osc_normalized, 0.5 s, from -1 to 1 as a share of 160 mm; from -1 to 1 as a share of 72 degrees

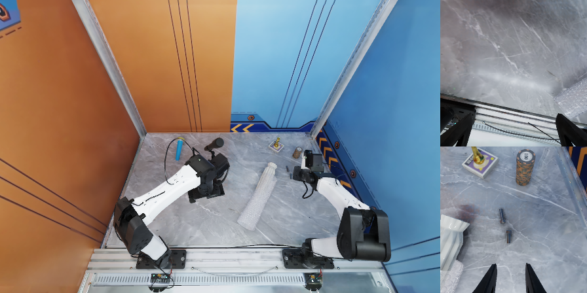R 360 -344 119, 61 -13 -78, -21 -98 1, 34. L 202 117 191, 8 2 -100, 26 -97 0, 92. Camera -133 58 909, 65 0 -76, 0 -100 0

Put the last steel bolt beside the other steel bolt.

[0.000, 0.002, 0.000, 0.004, 0.002, 0.001, 0.27, 0.000, 0.000, 0.000, 0.000, 0.000, 0.000, -1.00]
